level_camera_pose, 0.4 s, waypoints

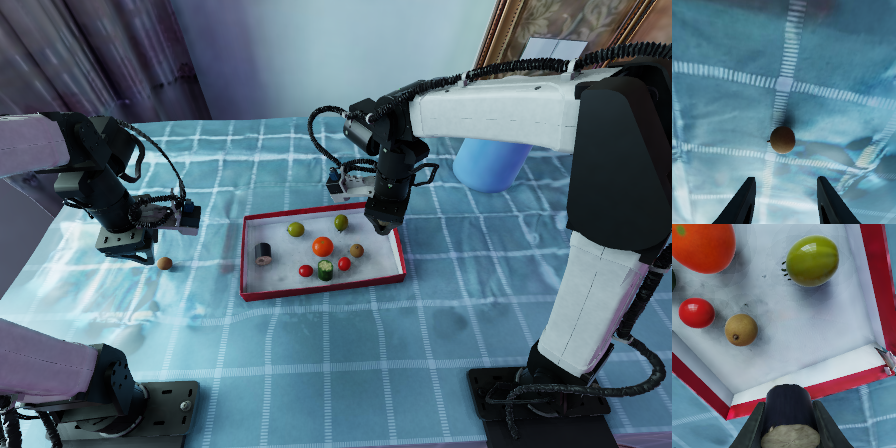R 99 476 367, 1 100 -1, 32 1 95, 33. L -332 480 305, 1 100 -1, 20 -1 -98, 44. Camera 551, 1 80 61, 100 -1 0
R525619342501600499532501595033 L417620326501600499520499402044

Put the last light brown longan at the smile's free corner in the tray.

R524622343501600499531501595028 L417622328500600499521499402043
